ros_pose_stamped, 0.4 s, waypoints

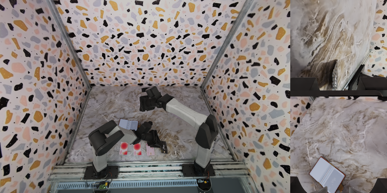R 349 43 185, 48 50 -72, 43 -85 -31, 42. L 143 -77 36, 0 -83 -56, 1 -56 83, 22. Camera -133 61 883, 66 -4 -75, -3 -100 3
right_pose: {position: {x: 0.3486, y: 0.0434, z: 0.1848}, orientation: {x: -0.913, y: -0.164, z: -0.302, w: 0.222}}
right_gripper: {position: 0.0419}
left_pose: {position: {x: 0.1426, y: -0.0770, z: 0.0362}, orientation: {x: 0.884, y: 0.003, z: -0.001, w: 0.468}}
left_gripper: {position: 0.0223}

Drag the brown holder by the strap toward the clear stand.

right_pose: {position: {x: 0.3475, y: 0.0425, z: 0.1819}, orientation: {x: -0.914, y: -0.164, z: -0.299, w: 0.220}}
right_gripper: {position: 0.0418}
left_pose: {position: {x: 0.1525, y: 0.0612, z: 0.0867}, orientation: {x: 0.881, y: 0.065, z: 0.029, w: 0.468}}
